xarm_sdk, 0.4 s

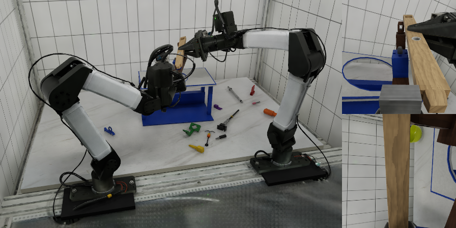R 355 -34 323, 47 84 -28, 3 -33 -94, 12. L 235 26 273, 92 -39 1, -38 -88 30, 24. Camera -759 259 685, 85 -19 -49, -22 -98 0
right.set_servo_cartesian([355.0, -34.3, 322.6, -106.3, -10.3, -26.1])
right.set_gripper_position(108)
left.set_servo_cartesian([235.4, 25.8, 272.9, 87.3, -72.5, 69.7])
left.set_gripper_position(223)

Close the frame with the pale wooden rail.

right.set_servo_cartesian([354.0, -31.3, 316.5, -106.6, -9.3, -26.7])
right.set_gripper_position(0)
left.set_servo_cartesian([222.7, 5.9, 266.1, 90.9, -74.7, 59.8])
left.set_gripper_position(0)
